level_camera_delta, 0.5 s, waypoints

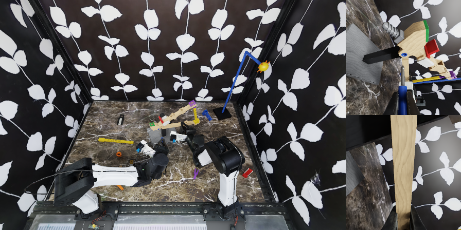R 65 760 549, -40 -2 92, 27 -96 10, 16. L -47 716 410, 12 19 98, 34 -93 14, 11. Camera 892, 1 77 64, 100 -1 0

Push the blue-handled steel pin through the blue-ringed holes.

R500500500500500500484 L497499515500500500489
